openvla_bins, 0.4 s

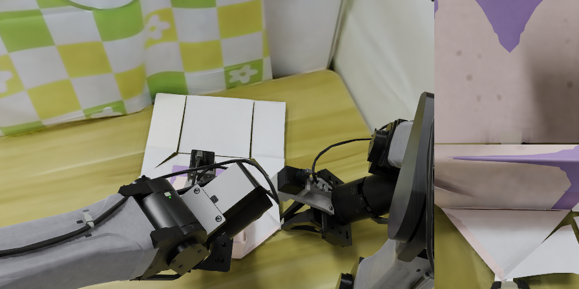R 112 120 779, -73 34 60, 8 -82 56, 12. L -28 134 700, 4 18 98, 99 10 -6, 23. Camera 726, 0 -57 -82

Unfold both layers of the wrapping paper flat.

129 128 129 128 128 128 0 128 128 127 128 129 127 44
